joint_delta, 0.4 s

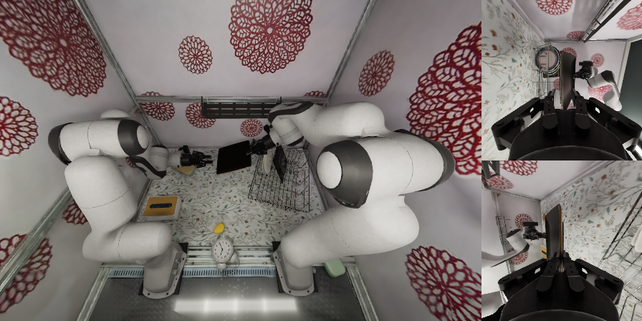R joints 23 -7 -17 -139 58 121 -76, 457 -111 264, -1 75 -66, 0 -66 -75, 5. L joints 3 23 7 -133 -82 84 22, 460 127 203, 0 -100 -1, 0 -1 100, 34. Camera -127 -51 896, 64 -1 -77, -1 -100 0

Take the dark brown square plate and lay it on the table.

R500497500502503498501495 L500500500500500500500501
